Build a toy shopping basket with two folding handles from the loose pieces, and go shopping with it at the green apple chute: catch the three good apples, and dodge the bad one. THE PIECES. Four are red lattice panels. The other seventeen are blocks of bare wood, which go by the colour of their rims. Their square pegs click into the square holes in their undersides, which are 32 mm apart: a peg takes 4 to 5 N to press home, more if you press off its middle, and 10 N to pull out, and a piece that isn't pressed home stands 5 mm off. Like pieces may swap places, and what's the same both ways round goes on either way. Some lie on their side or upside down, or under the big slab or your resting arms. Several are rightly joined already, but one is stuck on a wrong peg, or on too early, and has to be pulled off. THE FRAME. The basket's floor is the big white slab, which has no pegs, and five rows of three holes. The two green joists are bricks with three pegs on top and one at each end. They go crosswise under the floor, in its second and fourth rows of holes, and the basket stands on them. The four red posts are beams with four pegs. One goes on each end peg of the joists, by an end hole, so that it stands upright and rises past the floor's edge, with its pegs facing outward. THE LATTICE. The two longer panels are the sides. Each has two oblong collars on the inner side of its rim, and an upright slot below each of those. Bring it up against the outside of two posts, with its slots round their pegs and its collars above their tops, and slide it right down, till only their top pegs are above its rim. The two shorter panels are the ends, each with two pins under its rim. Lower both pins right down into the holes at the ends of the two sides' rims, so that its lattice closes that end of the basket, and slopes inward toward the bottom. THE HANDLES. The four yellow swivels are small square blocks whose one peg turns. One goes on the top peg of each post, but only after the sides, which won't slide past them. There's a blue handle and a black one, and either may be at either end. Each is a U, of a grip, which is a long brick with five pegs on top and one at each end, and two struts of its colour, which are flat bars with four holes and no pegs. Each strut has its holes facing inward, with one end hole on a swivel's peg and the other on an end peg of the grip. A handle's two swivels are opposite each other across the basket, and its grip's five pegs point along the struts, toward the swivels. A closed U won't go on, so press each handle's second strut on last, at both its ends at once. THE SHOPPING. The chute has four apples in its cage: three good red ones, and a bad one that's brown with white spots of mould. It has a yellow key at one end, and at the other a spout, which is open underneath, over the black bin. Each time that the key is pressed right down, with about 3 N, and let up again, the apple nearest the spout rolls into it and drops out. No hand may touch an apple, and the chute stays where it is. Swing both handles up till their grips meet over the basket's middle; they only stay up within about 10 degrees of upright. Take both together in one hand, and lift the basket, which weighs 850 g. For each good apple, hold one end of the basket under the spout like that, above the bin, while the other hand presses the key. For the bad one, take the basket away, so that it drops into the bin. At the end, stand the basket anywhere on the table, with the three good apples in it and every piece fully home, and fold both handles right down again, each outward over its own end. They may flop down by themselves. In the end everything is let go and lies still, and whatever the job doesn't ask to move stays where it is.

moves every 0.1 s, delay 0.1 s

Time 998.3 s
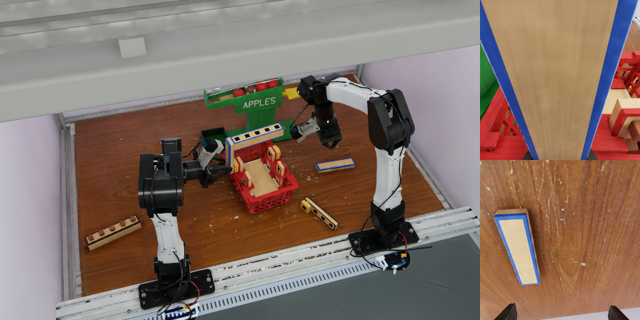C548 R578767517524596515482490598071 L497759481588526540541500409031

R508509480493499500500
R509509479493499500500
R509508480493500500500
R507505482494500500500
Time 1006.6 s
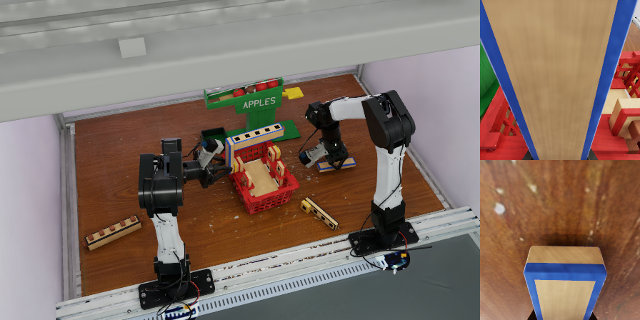C548 R586786507526596502480503598031 L497759481588526540541500409031

R499478503
R500484502
R500486502
R499486503503500501490
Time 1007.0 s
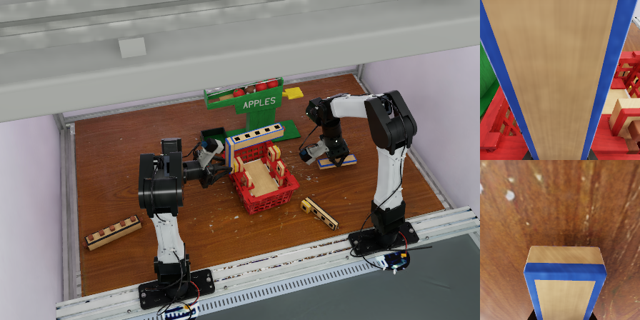C548 R586783507526596502480503598031 L497759481588526540541500409031

R499486504504500501490
R498487504504500501490
R499487504504501501490
R498487504504501501490
R498487504504500501490
R498487504504500501490
R499487504504500501490
R499487504504501501490
R499487504504501501490
R498487504504500501490
R498487504504500501490
R499487504504501501490
R499487504504501501490
R498487504504500501490
R499487504504500501490
R499487504504501501490
R499487504504501501490
R499487504504500501490
R499487504504500501490
R499487504504500501490
R503485506501500503490 L500500500500500500530
R508484507499500505490 L500500499500500500530
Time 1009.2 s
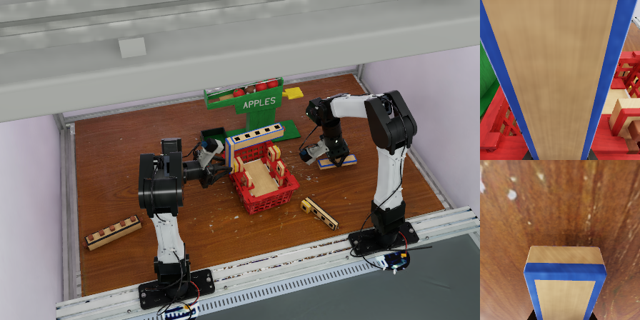C548 R586783507526596502480503598031 L497759481588526540541501409035

R509483507495499510490 L500501499499500500520
R507483506492497514490 L499503499
R497482502490495519490 L491501495
R489481500490494523490 L483500492
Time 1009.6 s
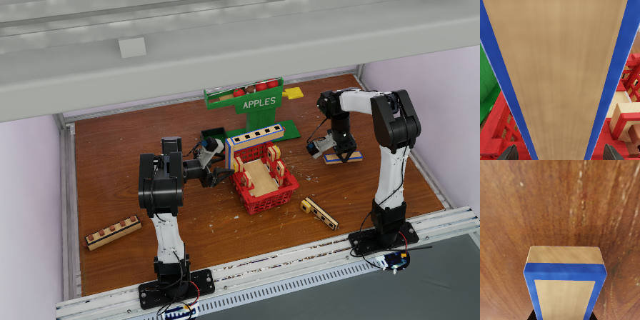C548 R591780510519598497481506598031 L497758481589524539540502408060

R478482496490493526490 L470499496497497502500
R471482493490493528490 L460498502496495504500
R468482492491494526490 L458499510495494506512
R467483492492495524490 L461504512493494506512
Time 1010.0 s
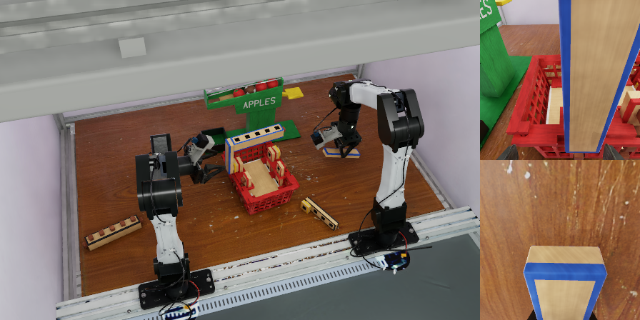C548 R588775511498599490475509596031 L489754484587525543543506410062

R469484493492496522490 L465512511490494506506
R469484493493497522490 L464516511487493506500
R468484494493497522490 L462515511487492507500
R468484494493498521490 L460512512487491508500
